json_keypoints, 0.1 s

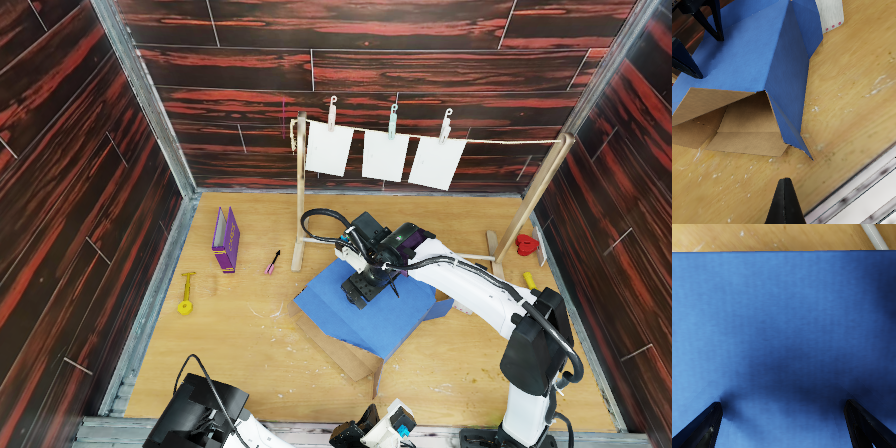R 302 -3 159, 20 20 -96, 70 -71 0, 91. L 44 -9 145, 83 -24 -50, -48 -76 -44, 0. Camera -101 53 893, 63 2 -78, 3 -100 0
{"right": {"points": [278.4, -26.8, 274.0, 263.0, 36.5, 159.0, 341.0, -42.1, 158.7]}, "left": {"points": [-56.3, 19.6, 204.8, 38.9, -16.6, 140.6, 48.5, -1.4, 149.3]}}

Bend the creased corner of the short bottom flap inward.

{"right": {"points": [279.9, -25.3, 252.0, 256.1, 30.0, 134.3, 334.3, -48.8, 133.8]}, "left": {"points": [-56.4, 20.9, 205.4, 38.2, -15.4, 140.3, 48.1, 0.1, 149.3]}}
